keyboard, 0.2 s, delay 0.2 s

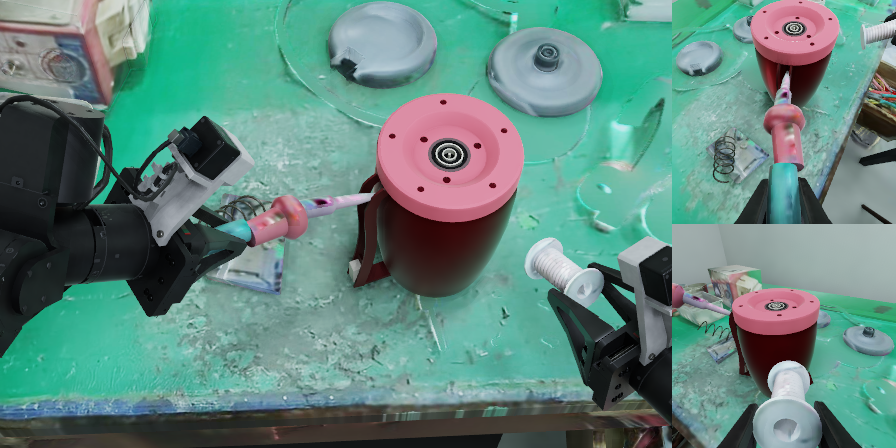R 201 683 368, -53 17 83, 84 1 54, 41. L -100 637 394, 65 63 43, 54 1 -84, 21. Camera 855, -1 84 54, 100 1 0

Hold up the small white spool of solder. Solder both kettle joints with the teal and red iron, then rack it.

R> x41 L> w1 x21
